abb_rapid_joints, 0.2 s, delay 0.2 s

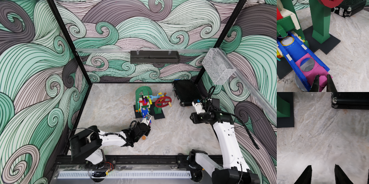R joints -10 59 59 -64 -8 -16, 236 -321 191, 47 6 -88, 14 -99 0, 39. L joints -64 87 34 21 -25 -15, 236 -16 101, 72 -50 -48, -58 -82 -1, 13. Camera -126 57 887, 64 0 -76, 0 -100 0
T_ROB_R: MoveAbsJ [-10.0,59.3,59.4,-64.0,-8.3,-15.9], vmax, fine, tool0;
T_ROB_R: g_MoveTo 39.1;
T_ROB_L: MoveAbsJ [-64.1,87.0,33.6,20.7,-24.9,-14.8], vmax, fine, tool0;
T_ROB_L: g_MoveTo 12.8;

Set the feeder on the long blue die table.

T_ROB_R: g_MoveTo 40.2;
T_ROB_L: MoveAbsJ [-61.3,88.1,34.9,20.9,-22.8,-13.2], vmax, fine, tool0;
T_ROB_L: g_MoveTo 10.7;
